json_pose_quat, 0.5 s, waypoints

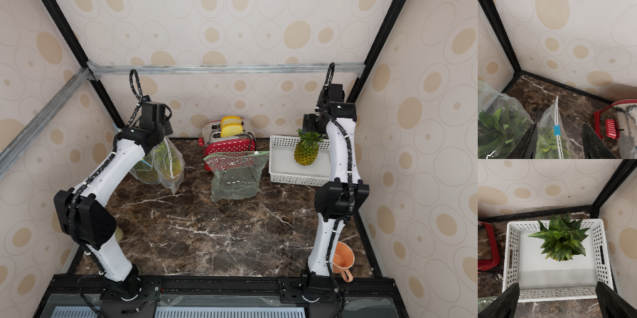R 513 -370 301, 58 -10 -81, -15 -99 2, 80. L 513 254 323, 82 29 -50, 36 -93 3, 46. Camera -121 -71 878, 64 1 -77, 1 -100 -1
{"right": {"position": [0.513, -0.370, 0.301], "rotation": [0.031, 0.948, -0.069, 0.310], "gripper": 0.080}, "left": {"position": [0.513, 0.254, 0.323], "rotation": [0.076, -0.849, -0.166, -0.496], "gripper": 0.046}}

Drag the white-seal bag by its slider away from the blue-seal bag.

{"right": {"position": [0.513, -0.370, 0.300], "rotation": [0.029, 0.949, -0.065, 0.308]}, "left": {"position": [0.522, 0.256, 0.286], "rotation": [0.089, -0.862, -0.164, -0.472], "gripper": 0.032}}
